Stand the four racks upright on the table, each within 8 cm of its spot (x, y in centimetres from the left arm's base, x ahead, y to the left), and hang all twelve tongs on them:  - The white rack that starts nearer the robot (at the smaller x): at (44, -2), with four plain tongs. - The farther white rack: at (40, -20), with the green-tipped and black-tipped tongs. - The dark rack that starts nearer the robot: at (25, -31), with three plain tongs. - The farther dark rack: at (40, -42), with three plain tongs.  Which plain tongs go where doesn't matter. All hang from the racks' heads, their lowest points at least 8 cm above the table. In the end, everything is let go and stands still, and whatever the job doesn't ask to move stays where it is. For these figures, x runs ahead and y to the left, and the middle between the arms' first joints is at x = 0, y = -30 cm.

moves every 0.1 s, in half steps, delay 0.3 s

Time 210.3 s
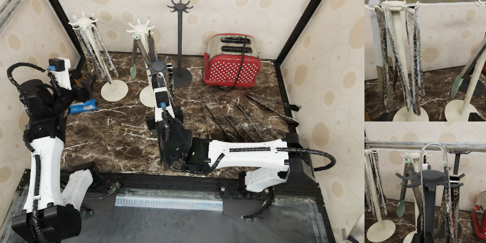C561 R486625339481495598598499519004 L420638370528513595596503472072

R501496498
hold
hold
hold
R491500508
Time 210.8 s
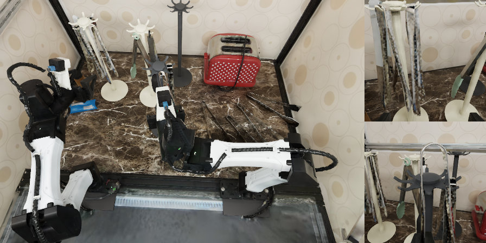C561 R487623339481495598598500519004 L420638370528513595596503472072

R483498517
R482496522
R480500522
R479508519501496496498
R479510519501496496498
R478508524501496496498
R479506526
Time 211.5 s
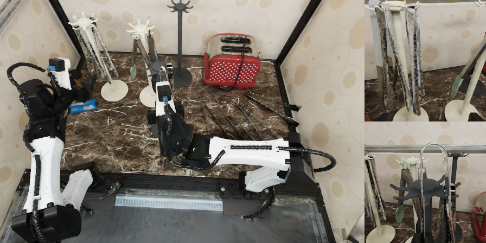C561 R487622342482495598598502518004 L420638370528513595596503472072

R479510529
R479518529
R480532522499496502498
R479540514499496504498
R482536506499494507498
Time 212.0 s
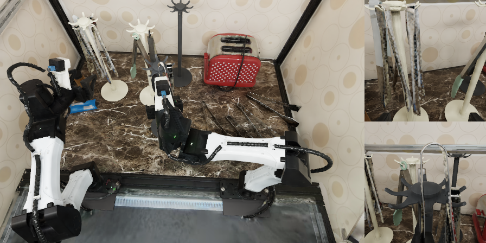C561 R486623347482494598598501518004 L420638370528513595596503472072

R483540502498496506498
R486540502498496506498
R486540499498498506498
R486542499
R486536499500498503498
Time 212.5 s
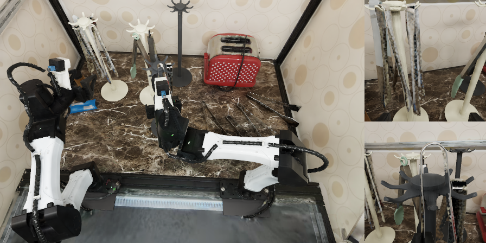C561 R485627349482495598598504519004 L420638370528513595596503472072

R490534500
R490532500499498504498
R490532500
R490530500
R492528501
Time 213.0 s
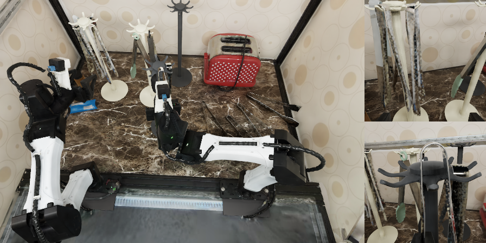C561 R484630350482494598598507519004 L420638370528513595596503472072

R492524501
R490522500
R490522500
R489522501
R492520501
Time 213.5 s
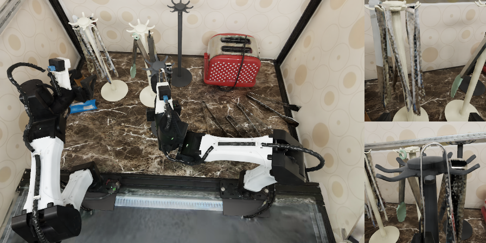C561 R484631350482494598598509519004 L420638370528513595596503472072

R494512501
R497504500
hold
hold
hold
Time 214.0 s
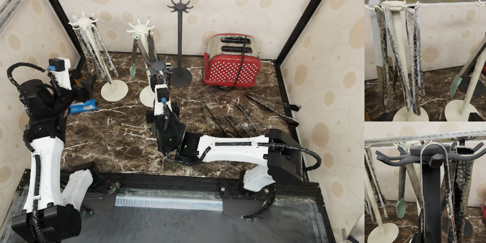C561 R483634350481495598598508519004 L420638370528513595596503472072

hold
R500502500500500500514
R500502500500500500513
R500502500500500500509
hold
R500504500
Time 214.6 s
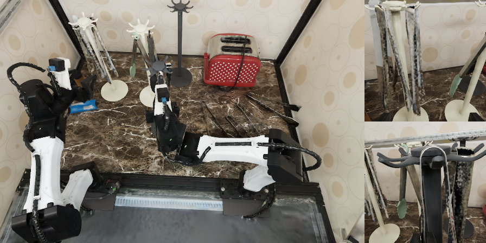C561 R483634350481494598598509520010 L420638370528513595596503472072

R500504500
R503504503502496488500
R506504505502492481500
R511502506504478483500
R517492508504466485500
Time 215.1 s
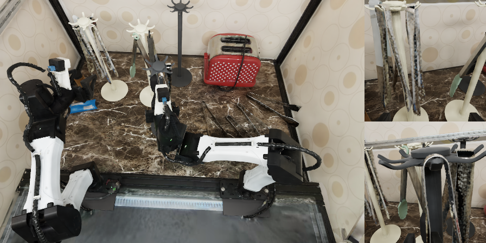C561 R483634350480494598598509520015 L420638370528513595596503472072

R521482506503456493500
R514478501503448497500
R508486499503444497500
R503492497503440497500
R497494495500438497500
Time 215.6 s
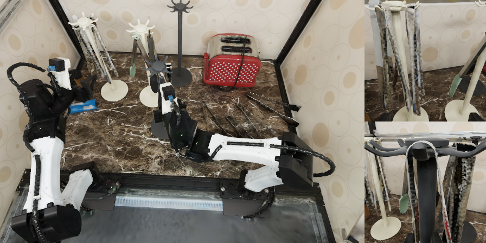C561 R487636352466495594594501535015 L420638370528513595596503472072

R495494491500438497500
R493494489500436497500
R493496487501436498500
R491496485501436498500
R491496482501436498500
